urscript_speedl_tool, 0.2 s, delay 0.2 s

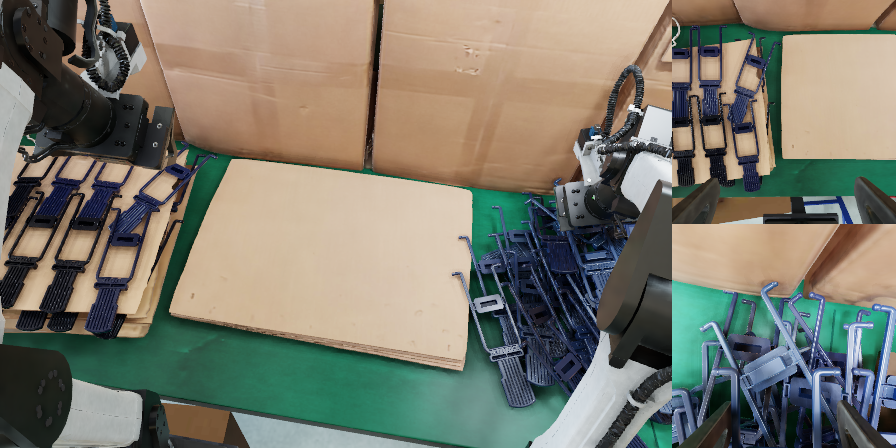R 399 651 512, 14 88 45, 99 -16 1, 71. L -239 428 429, 8 89 44, 99 -1 -17, 94. Camera 728, 0 80 60, 100 0 0

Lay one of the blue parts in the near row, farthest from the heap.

speedl(in_tool([0.003, 0.001, 0.002, -0.01, 0.00, 0.01]), a=5) # right
rq_move(66) # right
speedl(in_tool([0.000, 0.000, 0.000, 0.00, 0.00, 0.00]), a=5) # left
rq_move(0) # left
